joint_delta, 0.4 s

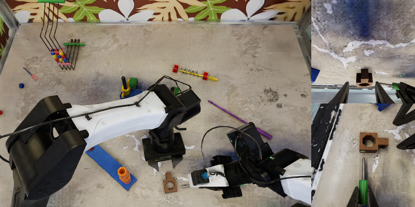R joints 27 68 19 -23 -36 -66, 121 -125 27, -7 63 -78, 99 16 4, 12. L joints -55 121 89 -66 20 -63, 165 -23 43, -36 -9 -93, 18 -98 2, 40. Camera -6 -5 720, 48 1 -88, 1 -100 -1

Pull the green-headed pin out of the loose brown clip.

R459521546465490493488 L571361442560529623500
